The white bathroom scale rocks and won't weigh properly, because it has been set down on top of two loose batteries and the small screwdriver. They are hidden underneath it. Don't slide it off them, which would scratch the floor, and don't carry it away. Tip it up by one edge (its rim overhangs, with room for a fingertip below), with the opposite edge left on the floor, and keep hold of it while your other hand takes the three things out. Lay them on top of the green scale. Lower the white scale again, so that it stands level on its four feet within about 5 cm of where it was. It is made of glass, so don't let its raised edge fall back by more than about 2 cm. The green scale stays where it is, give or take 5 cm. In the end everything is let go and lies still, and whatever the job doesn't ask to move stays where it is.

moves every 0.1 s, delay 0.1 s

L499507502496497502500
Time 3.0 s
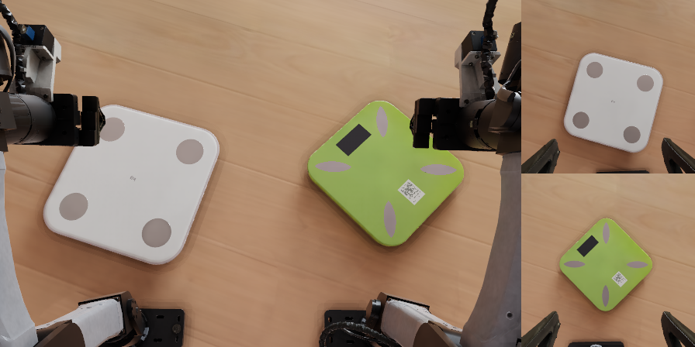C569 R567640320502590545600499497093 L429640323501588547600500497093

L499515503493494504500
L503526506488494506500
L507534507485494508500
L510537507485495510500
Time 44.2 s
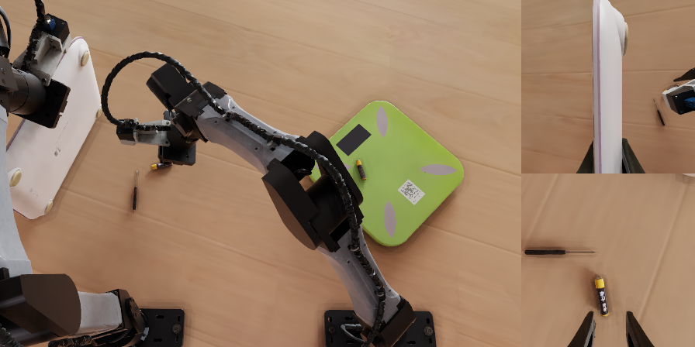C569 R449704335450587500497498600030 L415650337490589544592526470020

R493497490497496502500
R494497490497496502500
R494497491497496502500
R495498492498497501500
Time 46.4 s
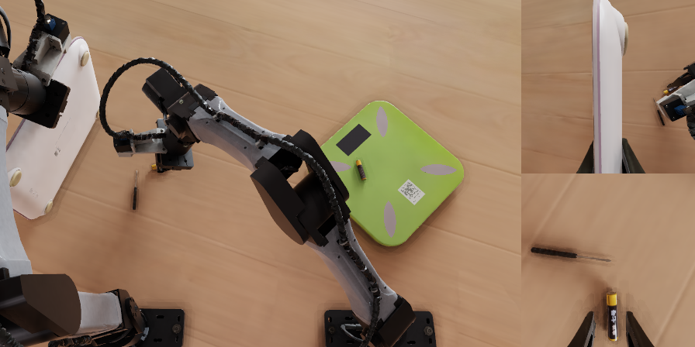C569 R446709332450586490482501598030 L415650337490589544592526470020

R501508499499496500500
R502507499
R502507499
R502506499
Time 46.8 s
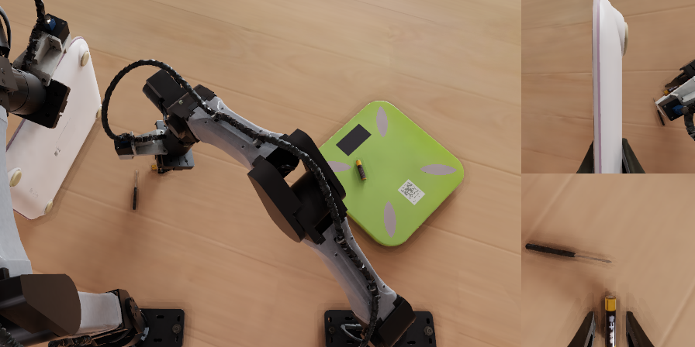C569 R445711333450586489478500598030 L415650337490589544592526470020

R502505499
R503505499
R503505499
R503505499
R503505498
R503504498
R503504499
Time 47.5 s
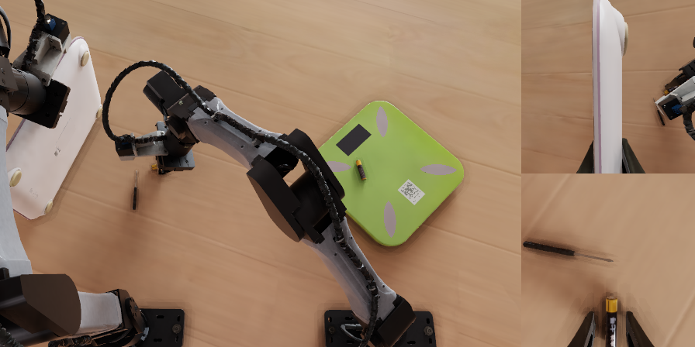C569 R445712333451586489478500597030 L415650337490589544592526470020

R503504499
R503504499
R502503498
R501503498
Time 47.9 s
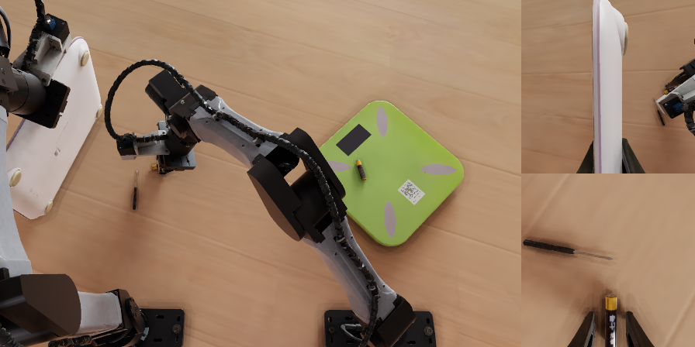C569 R446712333450586488478501597030 L415650337490589544592526470020

R501503498
R501503498
R502503498
R502503499
R503503499
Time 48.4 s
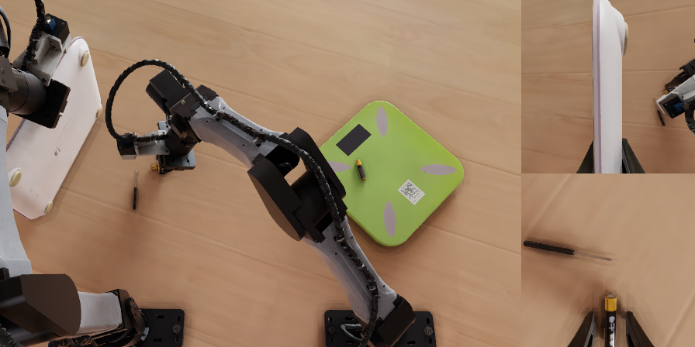C569 R446712333449585488478501597030 L415650337490589544592526470020

R503502500
R502502500
R502502500
R502502500
R503502501501501499470
R503502501501501499470
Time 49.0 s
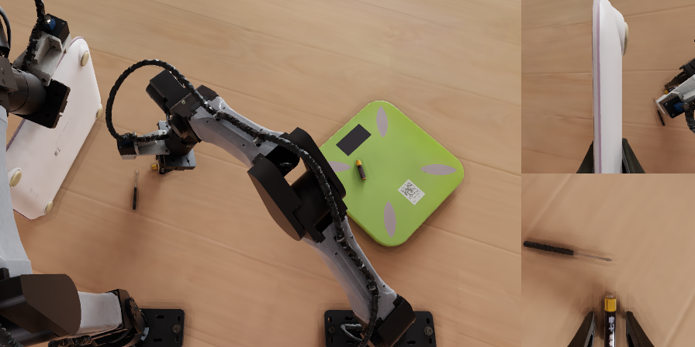C569 R445712333449585488478500597020 L415650337490589544592526470020

R503502499500500498489
R503502499499500498492
R503501499499500498492
R503501499499500498492
R502501499
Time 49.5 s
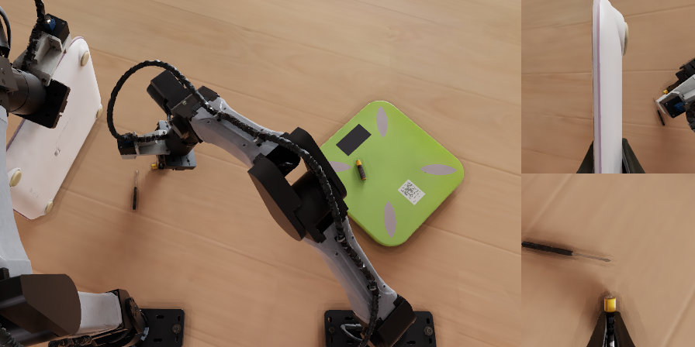C569 R445712333448585488478500597009 L415650337490589544592526470020

R502501499
hold
hold
hold
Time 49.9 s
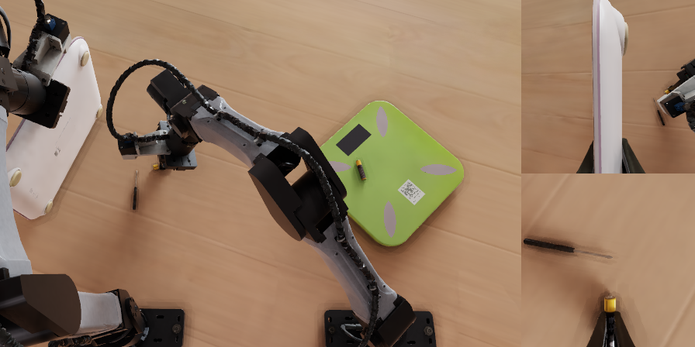C569 R446712333450586488478501598009 L415650337490589544592526470020

R498501500
R499501501
R499501501
R499501501
R498501501
R499502501
hold
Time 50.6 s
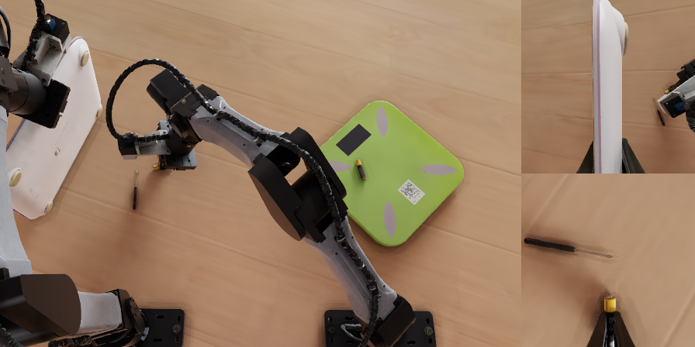C569 R446712333450586488478501597009 L415650337490589544592526470020

R499502501
R498490501502500502492
R498479502504501504492
R502463506506503506492
R506448510508504508492
R518437518509508508492
R526426528510512510492
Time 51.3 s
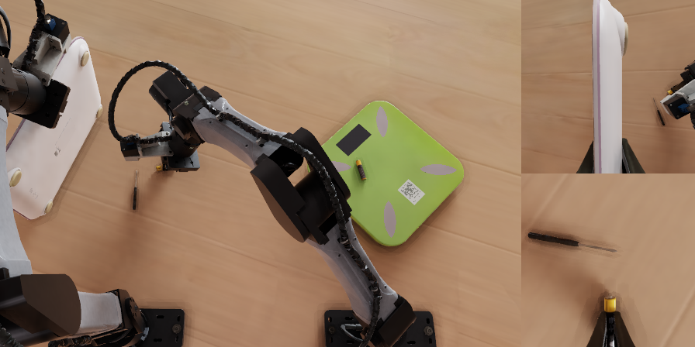C569 R449711332451586489479500598009 L415650337490589544592526470020

R518432525510510511492
R519440524508511510492
R521452520506511509492
R526457520505512508492
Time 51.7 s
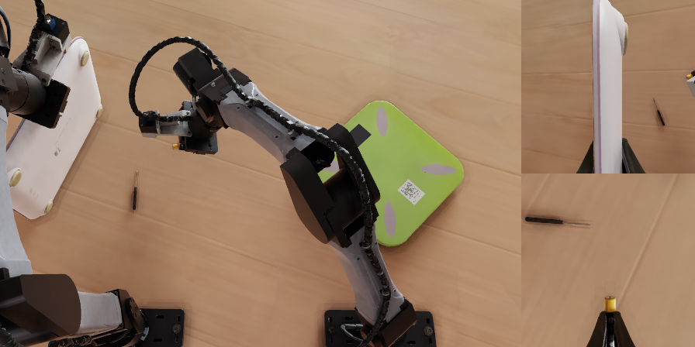C569 R459702340449586498490496599009 L415650337490589544592526470020

R531455522507513509492
R533450527508514509492
R533449526509514509492
R516452520509510509492
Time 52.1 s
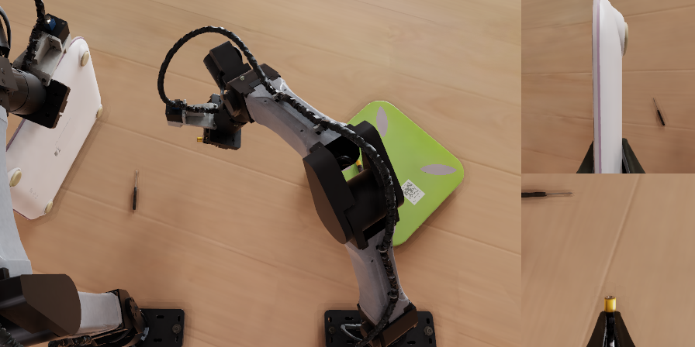C569 R472700344451587504503498600009 L415650337490589544592526470020

R518456515509510509492
R523458515509511509492
R530457515508512508492
R535454519510514508492
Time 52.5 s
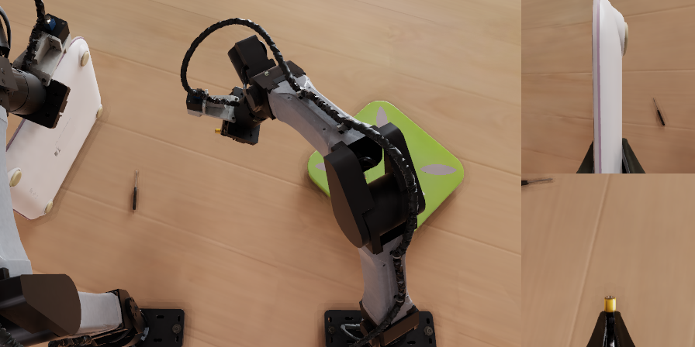C569 R482698347451587509514498599009 L415650337490589544592526470020

R537454519510515508492
R534457515510514508492
R533459513510514508492
R534460512510514507492
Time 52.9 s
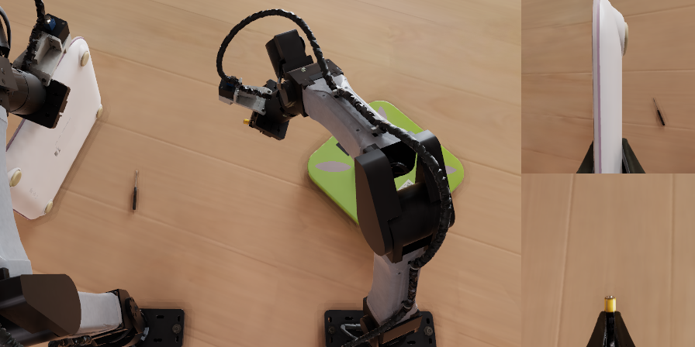C569 R496696350453587517529497596009 L415650337490589544592526470020

R533461510510514507492
R534461509511514507492
R535462507511514507492
R532464507511513506492
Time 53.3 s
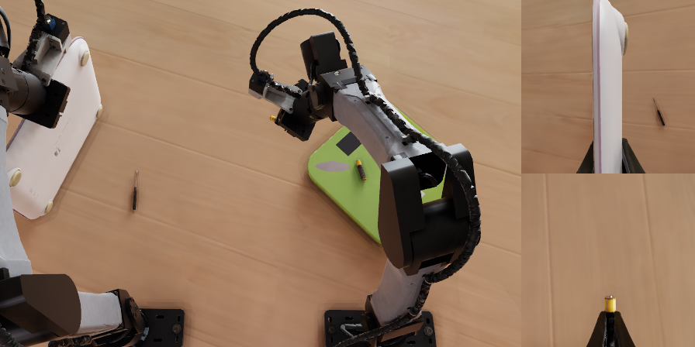C569 R510694350456587524543497590009 L415650337490589544592526470020

R533464506511514506492
R534466504512515505492
R531467503511514505492
R533467502512514505492
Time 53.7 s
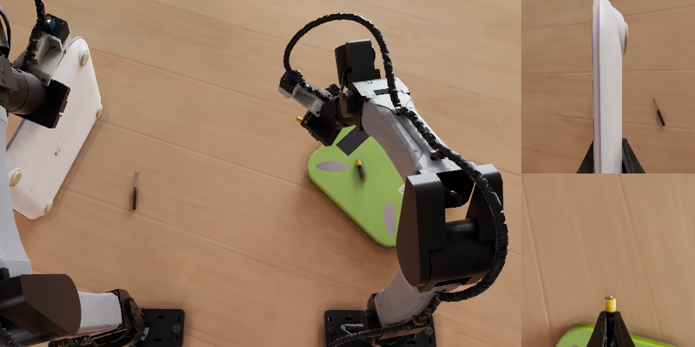C569 R523693349460587530556497583009 L415650337490589544592526470020

R534468502512515505492
R530470500512513504492
R531470499512514504492
R531472497512515503492
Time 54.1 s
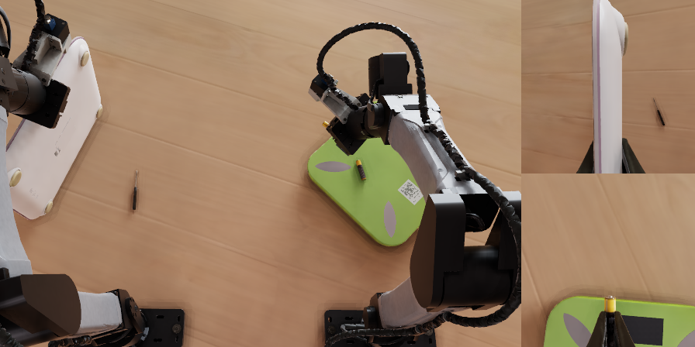C569 R535693345465586536568497573009 L415650337490589544592526470020

R528473498512513503492
R529474497512514503492
R531475495513515503492
R526476496513513502492
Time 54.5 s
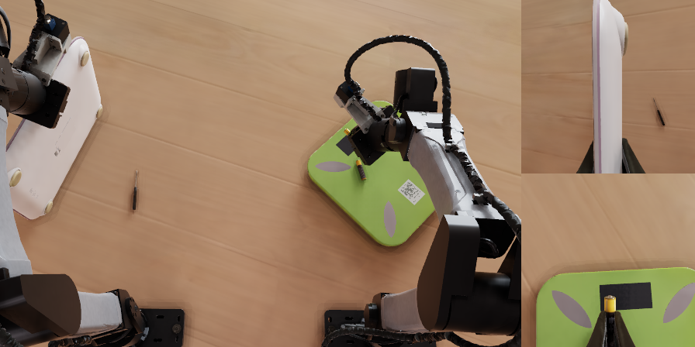C569 R546693341471586541578497562009 L415650337490589544592526470020

R527477494512514502492
R526479495512514501492
R523481495512513501492
R519486497509511501492
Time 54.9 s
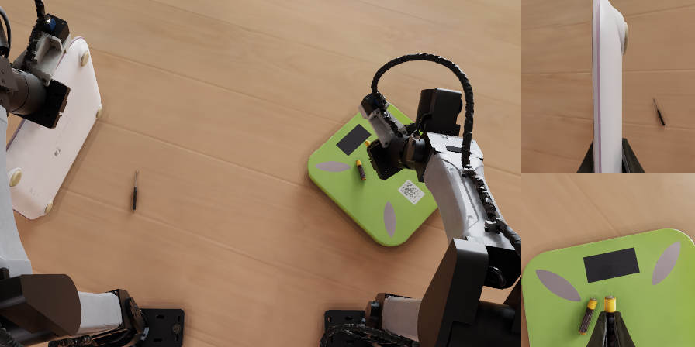C569 R556695334477586545587497550009 L415650337490589544592526470020

R513488501508508502492
R511490503507506502492
R509491504507505501492
R506490505507504501492
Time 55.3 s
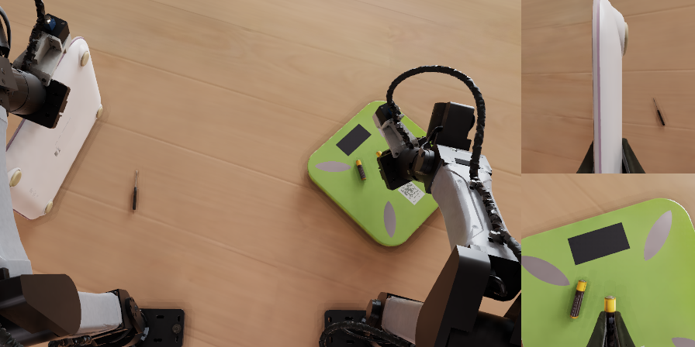C569 R561698330480587545591499542009 L415650337490589544592526470020

R504488507508503501492
R503489509508502501492
R502490510507502501492
R500492511506501502492
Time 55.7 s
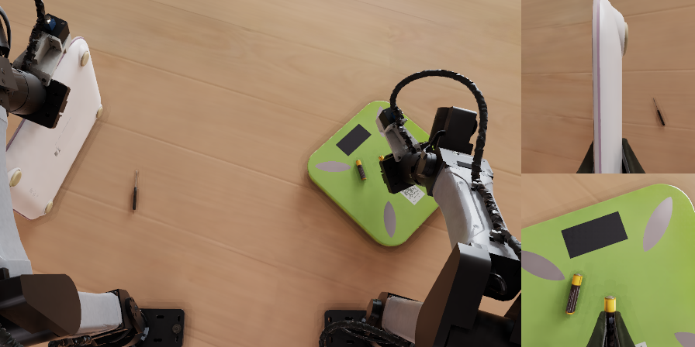C569 R562700329481588543592500540009 L415650337490589544592526470020

R500492510506501502492
R500491511506501501492
R501486512508501501492
R501484512509501501492
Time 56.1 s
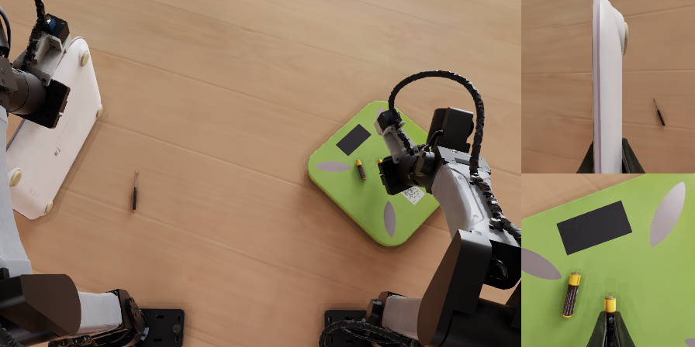C569 R562703328480590539592503540009 L415650337490589544592526470020

R501482513510501501492
R501482513510501500492
R500482513510501500492
R500482513510501501492
R499483511509501501492
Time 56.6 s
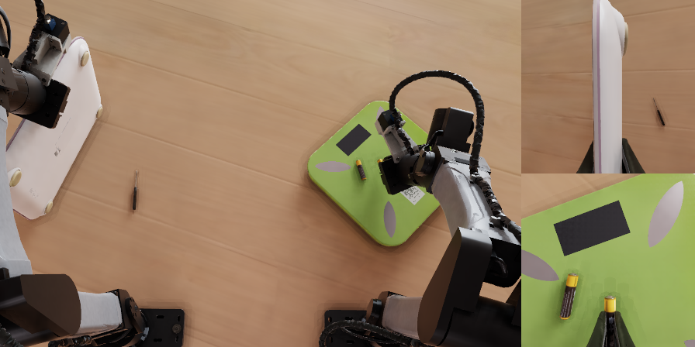C569 R562703329480589541592502539009 L415650337490589544592526470020

R499485508507500501492
R498491505504500501492
R498496502
hold
